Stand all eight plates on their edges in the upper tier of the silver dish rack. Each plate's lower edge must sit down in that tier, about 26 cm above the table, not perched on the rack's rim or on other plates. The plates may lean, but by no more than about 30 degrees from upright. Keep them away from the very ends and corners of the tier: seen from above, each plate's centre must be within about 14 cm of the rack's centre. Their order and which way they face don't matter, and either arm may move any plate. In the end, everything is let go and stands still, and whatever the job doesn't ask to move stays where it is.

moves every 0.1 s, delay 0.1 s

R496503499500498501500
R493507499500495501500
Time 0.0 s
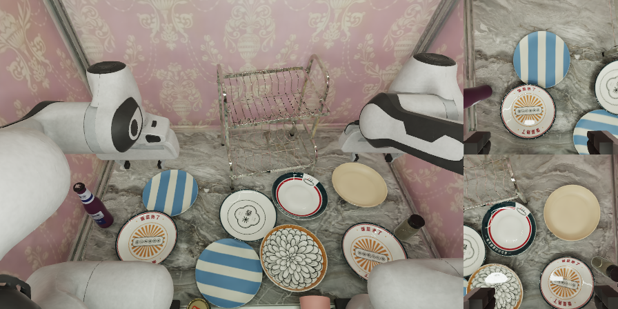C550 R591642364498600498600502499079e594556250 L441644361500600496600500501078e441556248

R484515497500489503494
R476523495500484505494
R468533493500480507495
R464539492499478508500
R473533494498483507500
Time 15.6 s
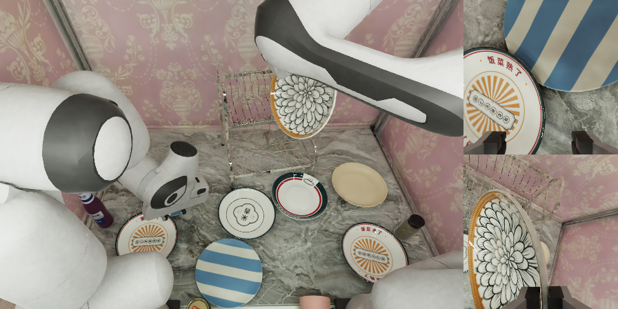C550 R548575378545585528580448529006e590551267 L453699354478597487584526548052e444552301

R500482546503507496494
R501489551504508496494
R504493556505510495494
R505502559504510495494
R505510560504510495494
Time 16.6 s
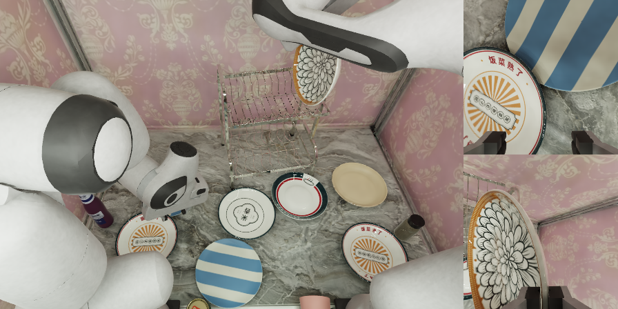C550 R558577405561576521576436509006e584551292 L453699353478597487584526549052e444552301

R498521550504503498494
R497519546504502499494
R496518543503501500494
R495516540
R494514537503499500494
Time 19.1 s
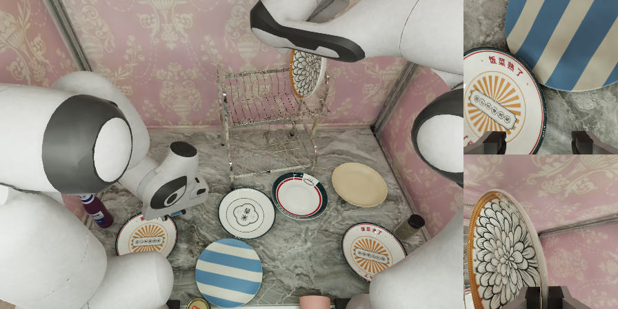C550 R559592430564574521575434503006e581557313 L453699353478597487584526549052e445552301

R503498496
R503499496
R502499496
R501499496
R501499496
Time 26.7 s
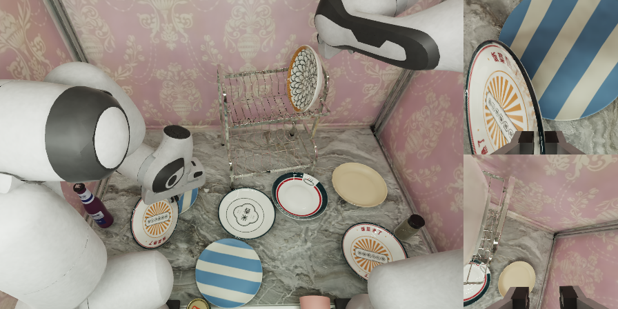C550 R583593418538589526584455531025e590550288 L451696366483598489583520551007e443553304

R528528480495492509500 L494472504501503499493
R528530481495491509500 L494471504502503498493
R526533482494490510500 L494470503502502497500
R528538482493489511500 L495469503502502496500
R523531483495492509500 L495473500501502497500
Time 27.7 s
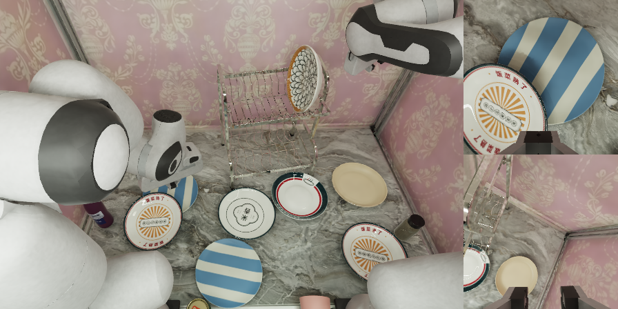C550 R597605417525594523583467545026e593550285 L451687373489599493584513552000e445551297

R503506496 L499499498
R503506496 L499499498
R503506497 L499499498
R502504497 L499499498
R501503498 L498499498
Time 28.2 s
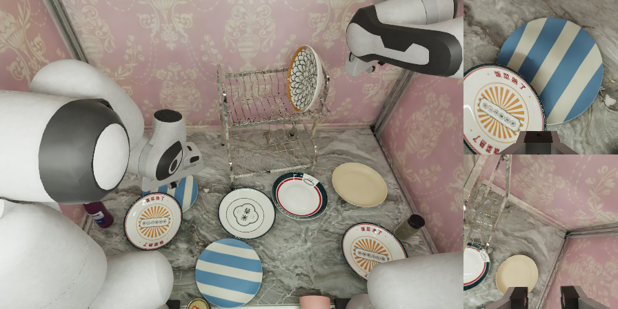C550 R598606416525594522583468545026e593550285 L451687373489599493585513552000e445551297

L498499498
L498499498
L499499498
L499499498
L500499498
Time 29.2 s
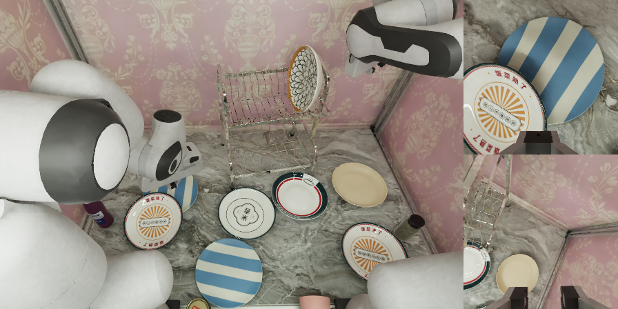C550 R598607416525595521583468545026e593550285 L451687373489599493584513552000e445551297

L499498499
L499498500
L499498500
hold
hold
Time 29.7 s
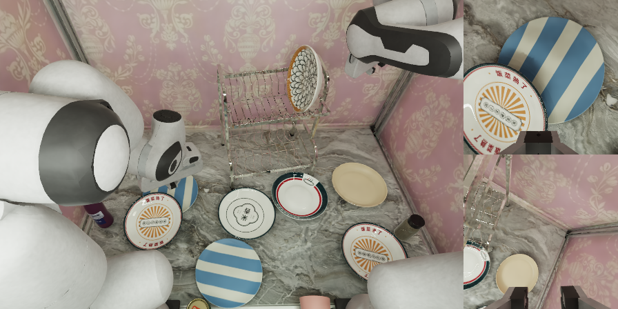C550 R598607416525594521583468545026e593550285 L451687373489599493585513552000e445551297

hold
hold
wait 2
R503506500499499501500 L501503500499499501514
R506512500498497502500 L501505500499497502509
R512526501497495505506 L502509499498495503523
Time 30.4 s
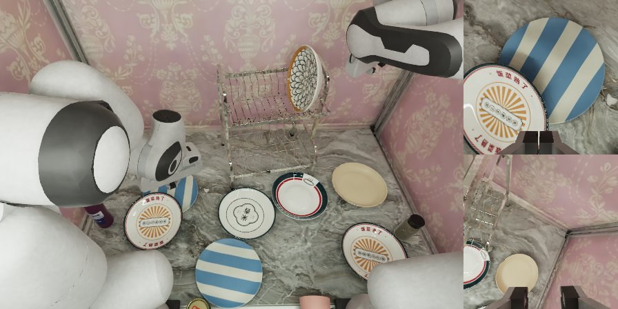C550 R599607416525595521583468546026e593550286 L451686373489599493585513552007e445551296

R516538503495493507506 L503513498496492505512
R514539505496493509500 L503515499496492506509
R513544508495493510500 L505517500495492506516
R513546510495493511500 L505519502495493505516
R514548511494493512500 L506519504495492505509
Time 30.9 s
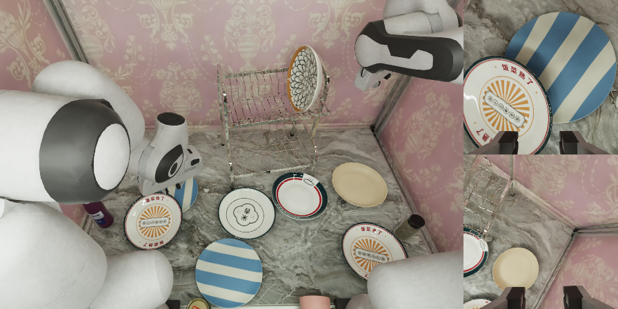C550 R606618415519597517579474556030e594550288 L451688370485598491580518557038e445552298

R510538511496495510500 L506516507495494504500
R512539511496495509505 L506514508496495504507
R513540510495494510505 L505513508496496504508
R515545509494493511500 L505512507497496504505
R514537510496495509500 L505511507497496504500
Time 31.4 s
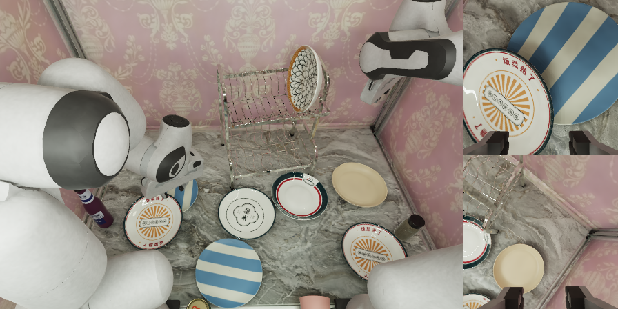C550 R611632415510599510575486565033e596551295 L451692370483598486576522561048e443553302

R516539510496496509500 L505509507497497503500
R517541510495495509500 L505508507498498503500
R519545510494494510500 L504507507498498503500
R516537511496496508500 L504507507498498503500
R516538513496496508505 L505507506
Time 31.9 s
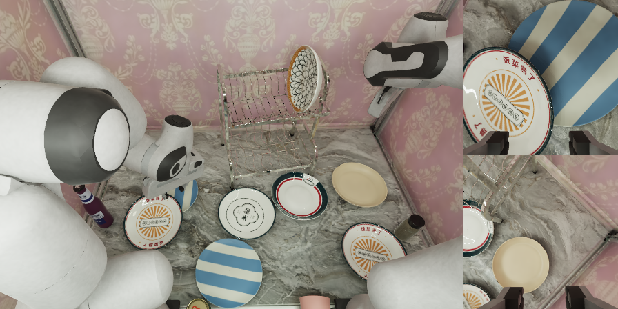C550 R618647414502600500568498573033e597553304 L451693370481597485575524562048e443553305

R516540513495496508505 L504506505
R517544513494495509500 L502504503
R515536513496497508500
R515539512495496508500 L498499500
R514541511494496508500 L497498499
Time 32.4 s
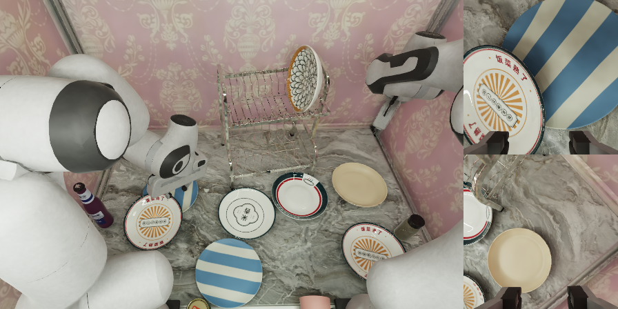C550 R623659414497600493562507578036e599556313 L453695372481597483574526562048e442555309

R513544510493495509500 L497497499
R513548508492495509500 L498497499
R513551507492495509500 L499497498
R510545508493496508500 L499497498
R508546507494497508505 L499497498
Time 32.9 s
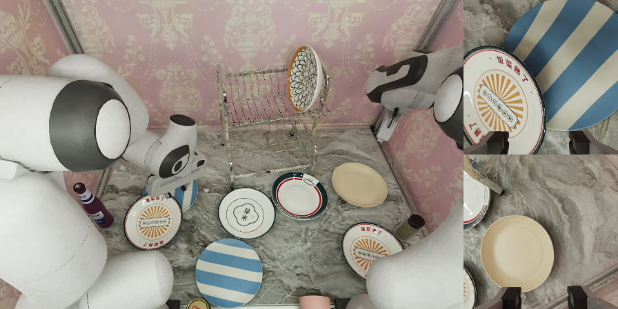C550 R628673413494598483554517583036e601561323 L452695372481597483573526563048e441555309

R505546507494497508505 L499497498
R502536507496499507500 L499497498
R500535507497500507500 L499497498
R498533506499501507500 L499498498
R497529507500502506500 L499499497
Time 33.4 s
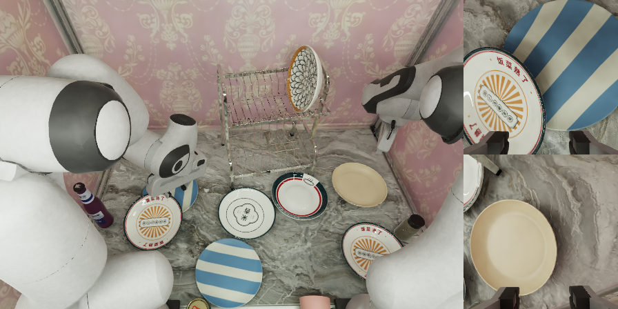C550 R631686411493597475548525584039e603567331 L453694372481597483574526563048e442555308

R497528507501503506500 L499500497
R496527507502503505500 L499501498
R496525507502503505500
R496523507502503505500
R496519507502504505500
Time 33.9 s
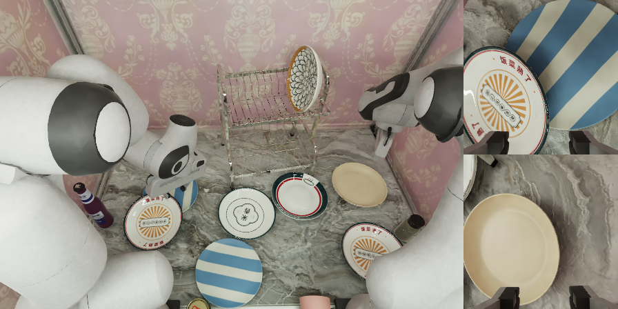C550 R630693410492596473547527584039e603570335 L452694371480597483573526563048e442554307

R496517507503504505500
R497517507503504505500
R496518506503504505500
R496519504503504505500
R496518504503503505500
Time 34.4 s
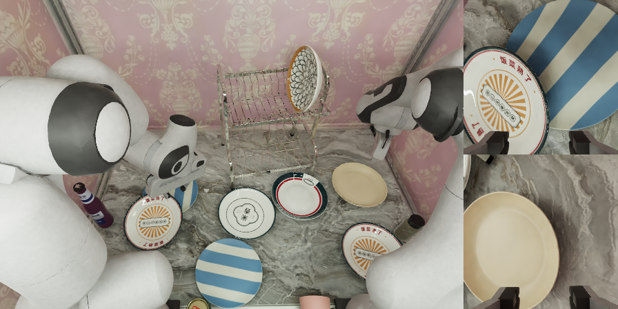C550 R630696410492596473547527584039e604571336 L452694371480597483573526563048e442554307

R496515504502503505500
R496512505502504505500
R497510505502504505500
R497510506503504505500
R497510506503504505500
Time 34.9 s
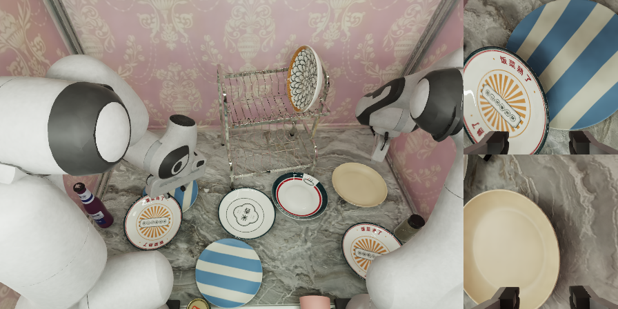C550 R630698410491596473547528584039e604572337 L452694371480597483573526563048e442554307

R498509505502503504500
R499507503501502502500
R500504503
R499500504
R499498504
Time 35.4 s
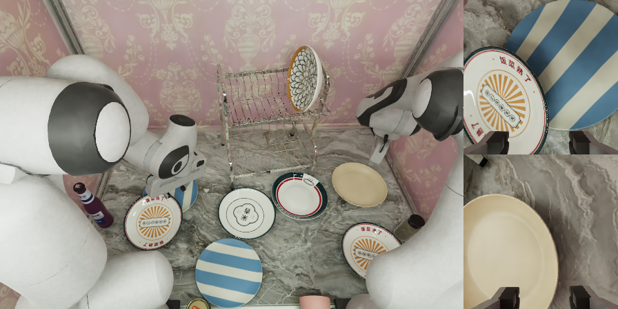C550 R629701410487596476548528583039e605573338 L452694371480597483573526563048e442554307

R500498503
hold
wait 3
L500506500
L499511500
L497519499
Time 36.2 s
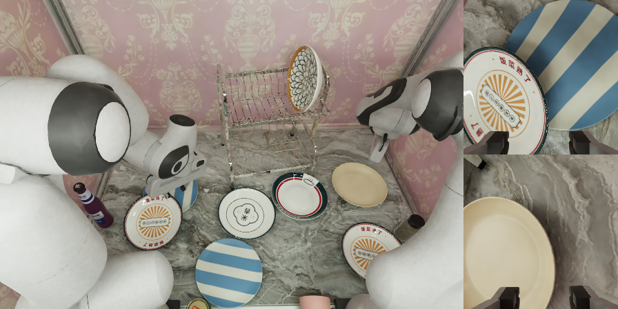C550 R629701411487596476548527583039e605573338 L452694372480597484574526563048e441555309

L496526498
L496529497
L498529496
L501522498
L501518498
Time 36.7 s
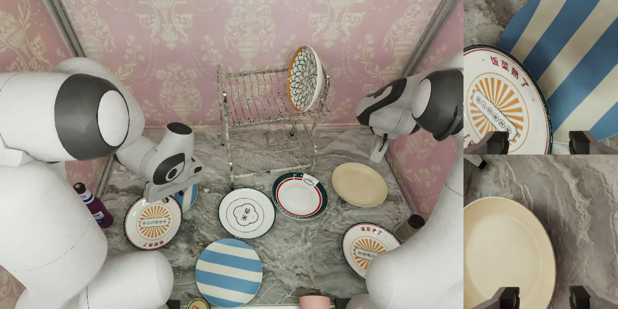C550 R629701411487596476548527583039e605573338 L450701370481597483575525561048e439557314

L501514500
L501512501
L501511501
L501512501
L501511501
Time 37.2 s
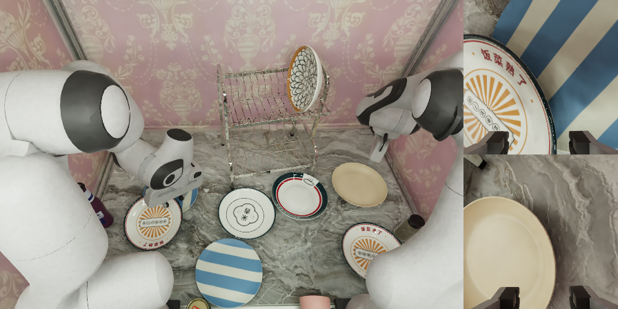C550 R629701411487596476548528583039e605573338 L449706369481597483575525561048e438559318

L501510501
L501509501
L502507502
L502505503
L502504503
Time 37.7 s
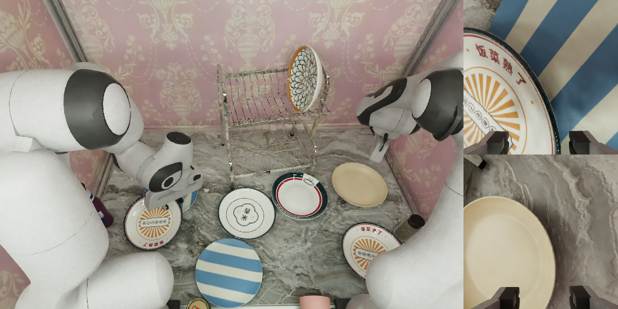C550 R629701411487596476548528583039e605573338 L449708368481597483575525561048e437560320

L502503504
L502503504
L502503503
L502503502
L501502501
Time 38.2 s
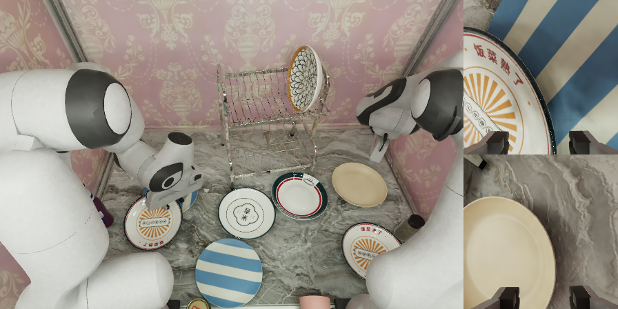C550 R629701411487596476548528583039e605573338 L449709369481597483574526562048e437561321

hold
hold
hold
hold
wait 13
L499498500500501500460
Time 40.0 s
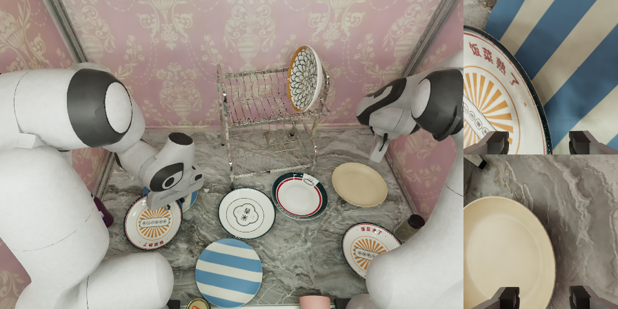C550 R629701411487596476548528583039e605573338 L449709369481597483574526563048e437561322

L499498499500501500460
L499490500500501500468
L499483502500501500486
L499471503501501499487
L500461504501501497488
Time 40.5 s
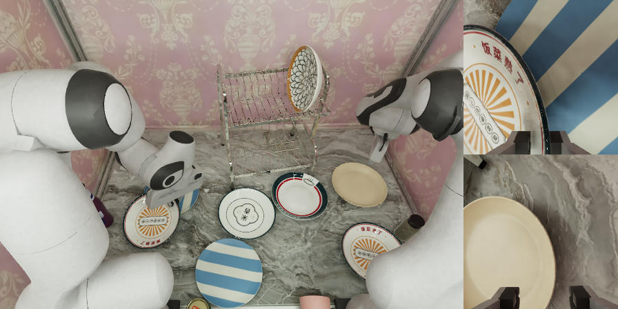C550 R629701411487596476548528583039e605573338 L449707370479596483573527562012e438560319

L498453503502501496489
L495449501503501495490
L492449497504500494492
L491450495505500493493
L489452493506501493494
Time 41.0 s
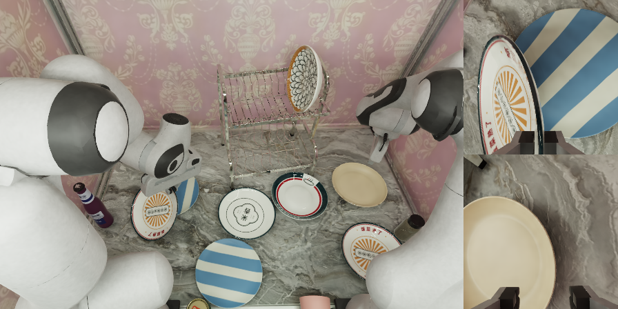C550 R629701411487596476548528583039e605573338 L449692373483597485574523563006e442554305

L489454492507501492494
L487454491508501491495
L486454490509500490495
L486451490510501489495
L488448490511501488495
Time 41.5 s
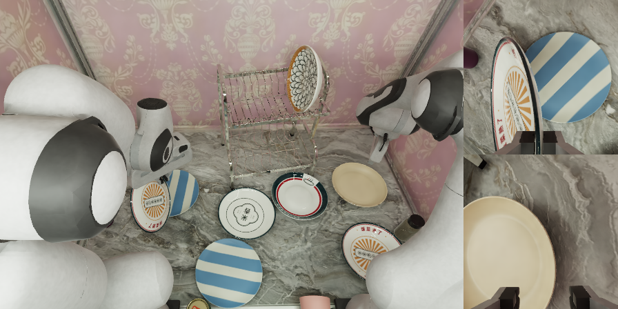C550 R629701411487596476548528583039e605573338 L445676372492599492576511565006e447550284

L492443489511501488495
L495440489511502488495
L500437489510503490495
L504436490510503491495
L508435491509504492495
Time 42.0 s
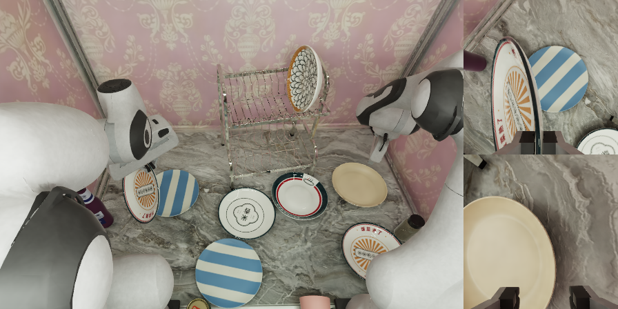C550 R629701411487596476548528583039e605573338 L440656369503600502576496565006e449552262

L511433493508505492495
L514431495508506493495
L515430497507506493495
L517429497507507493495
L517429497506507493495
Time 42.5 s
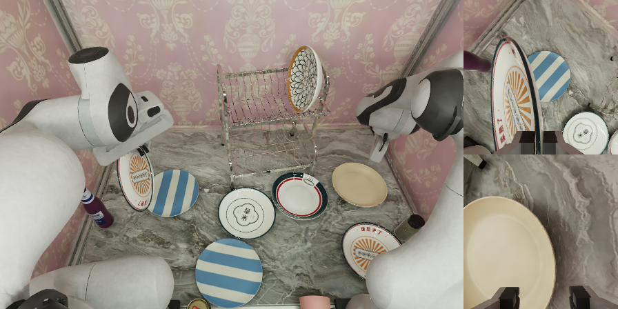C550 R629701411487596476548528583039e605573338 L442633366508599508578489561006e450558245

L519428498506508493495
L520428498506508493495
L523427500506509493495
L525426501506509493495
L530426503505509493495
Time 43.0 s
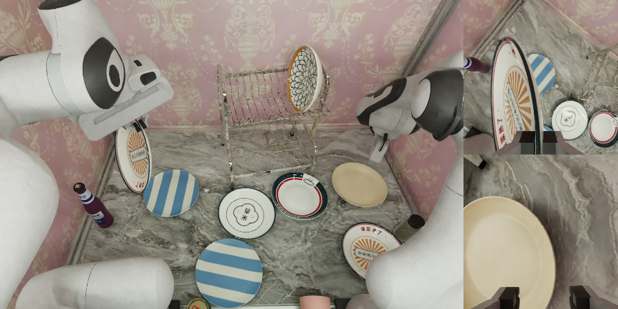C550 R629701411487596476548528583039e605573338 L448608364511599512581484556006e449562238

L533427505505509493495
L539429508505509492495
L545431511504509492495
L552435516503509493495
L557438521503508493495
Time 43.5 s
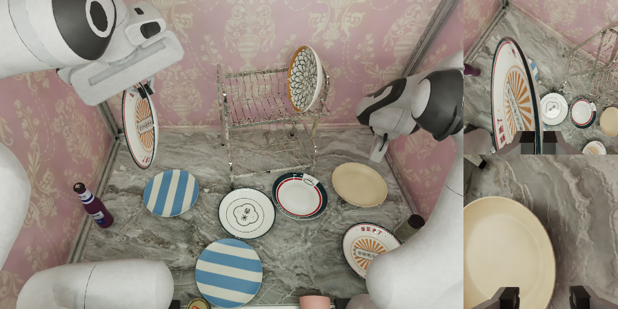C550 R629701411487596476548528583039e605573338 L458583363517597518585477547006e447562238

L562443526502508493495
L566446529501508493495
L568450531501508493495
L571452532501508493495
L565458531501507493495
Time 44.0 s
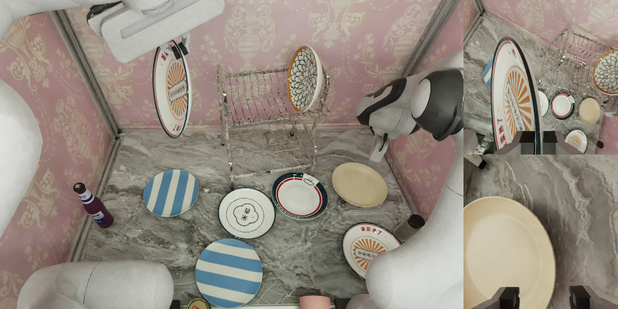C550 R629701411487596476548528583039e605573338 L479565368521595521588472538006e446557247

L560464529500507493495
L554468527500507493495
L539476521499505493495
L540478521499505493495
L543480522500505493495
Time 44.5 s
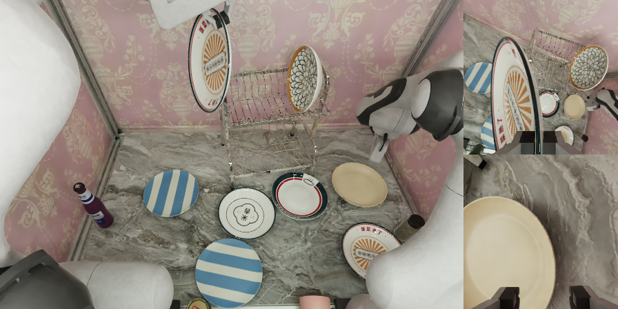C550 R629701411487596476548528583039e605573338 L496556375525595522590469532006e447553260

L549479524500506493495
L541482521500505493495
L543486525501505493495
L544489528501505493495
L549491531502506493495
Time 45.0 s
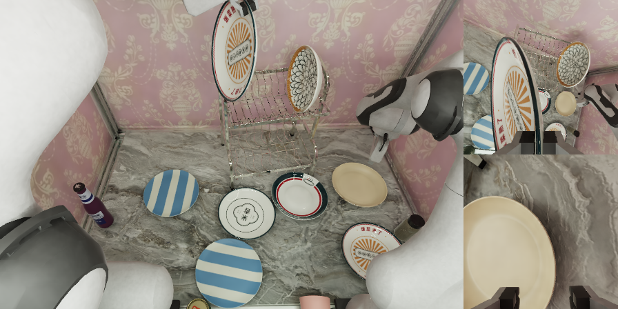C550 R629701411487596476548527583039e605573338 L509552379528594520590467528006e448551269

L551497534502506493495
L551502537502506493495
L548505538503506494495
L545511538503505494495
L542514538503505494495
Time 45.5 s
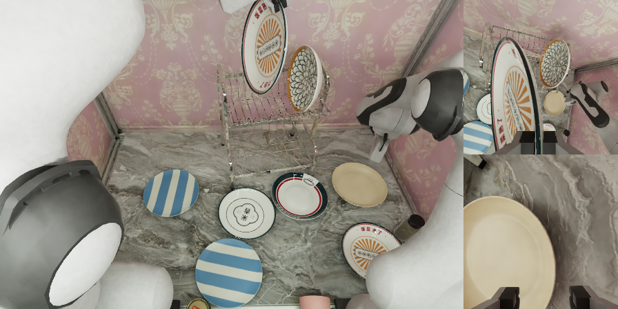C550 R629701411487596476548527583039e605573338 L524555388533592520590463521006e450550281

L539516536502505494495
L536519535502505494495
L535521535502504495495
L532520534503504495495
L532522534503504495495
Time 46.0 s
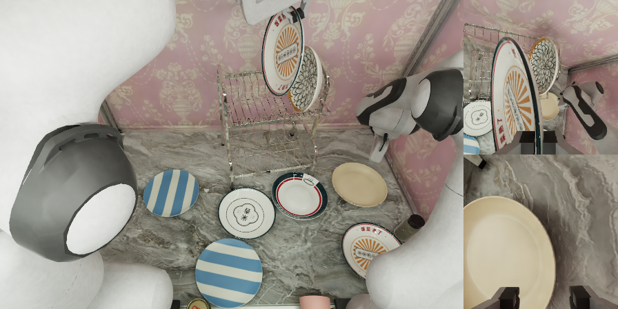C550 R629701411487596476548527583039e605573338 L535565398537591519590460516006e452551292

L532522535503505494495
L530520533503505495495
L529521535503505495495
L529523537503505495495
L526519534502505495495
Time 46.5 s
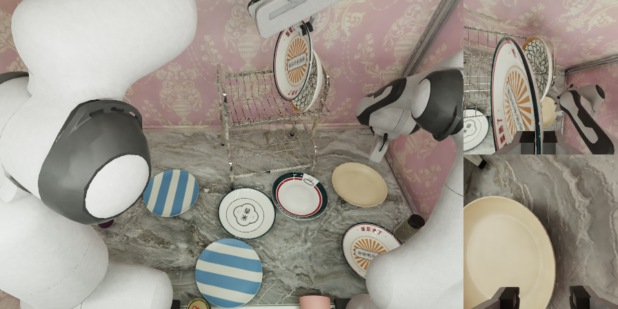C550 R629701411487596476548527583039e605573338 L544576406540590520590458513006e454553301

L525521536502504495495
L523520537502504495495
L520516534503504495495
L517513532503504495495
L514510530503503496495
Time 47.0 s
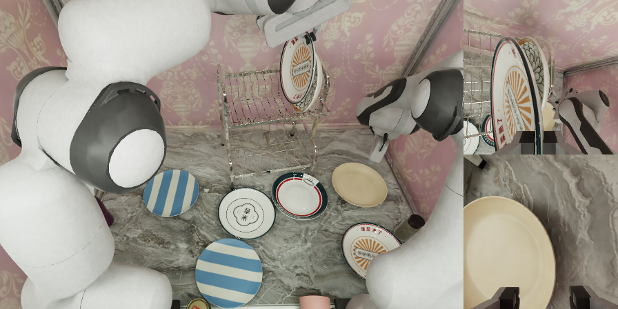C550 R629701411487596476548527583039e605573338 L550586416541589519589456511006e456557311

L511507527503503496495
L510505525503503497495
L509503522503503497495
L509502520503502497495
L509502519503502496495
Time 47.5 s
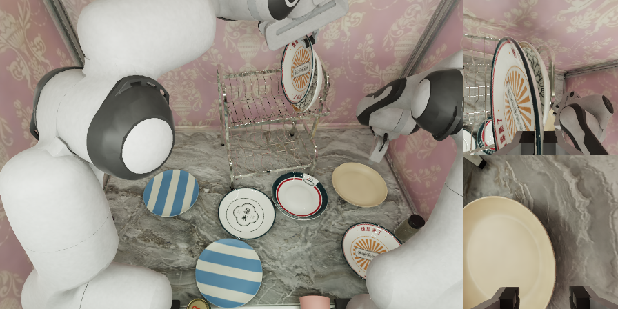C550 R629701411487596476548527583039e605573338 L551591421542589518589456510006e457560317

L508502519503502496495
L508502519503502497495
L507502519503502497495
L508500517503502497495
L507499515502502497495
